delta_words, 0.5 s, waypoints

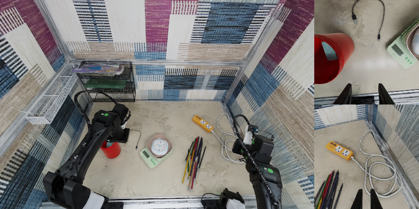R 442 637 332, 25 57 78, 95 0 -31, 12. L -169 661 346, 2 99 16, 100 -1 -10, 37. Camera 872, 2 74 67, 100 -2 0

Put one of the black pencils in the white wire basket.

R right 2 up 2 away 6 tipaway 2 cw 1 tipright 1 close 1 L right 139 down 11 near 92 tipnear 2 cw 5 tipleft 1 close 1
